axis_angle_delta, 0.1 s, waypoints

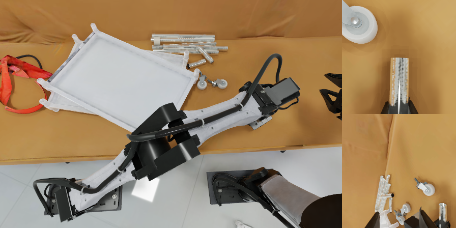R 257 -443 194, 82 2 -58, -56 -22 -80, 42. L 244 -315 15, 21 -43 -88, -88 -48 3, 19. Camera 50 0 556, 36 -4 -93, -5 -100 2

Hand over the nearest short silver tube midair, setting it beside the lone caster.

right position: 0.1 -0.3 0.2; rotation: -0.55 -0.05 -0.83 0.6; gripper: 4.2
left position: 0.0 0.5 -1.6; rotation: 0.65 -0.54 0.53 1.9; gripper: 0.0
